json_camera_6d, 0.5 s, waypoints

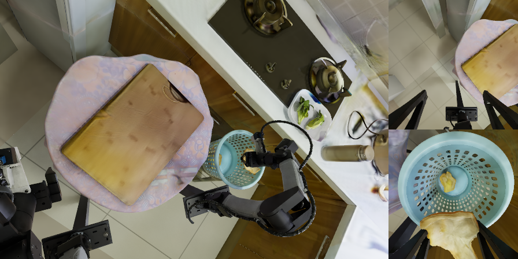R 248 129 1123, -38 6 92, 92 -2 38, 70. L -373 106 552, -41 -41 82, 91 -17 37, 93. Camera 969, 38 -5 -92
{"right": {"position": [0.248, 0.129, 1.123], "rotation": [-0.037, -0.998, 0.049, 0.925, -0.016, 0.381], "gripper": 0.070}, "left": {"position": [-0.373, 0.106, 0.552], "rotation": [0.013, -0.899, -0.438, 0.914, -0.167, 0.371], "gripper": 0.093}}

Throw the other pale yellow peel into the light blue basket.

{"right": {"position": [0.251, 0.111, 1.069], "rotation": [-0.159, -0.987, -0.005, 0.912, -0.149, 0.382], "gripper": 0.093}, "left": {"position": [-0.400, 0.075, 0.582], "rotation": [-0.044, -0.887, -0.461, 0.968, -0.153, 0.201], "gripper": 0.070}}
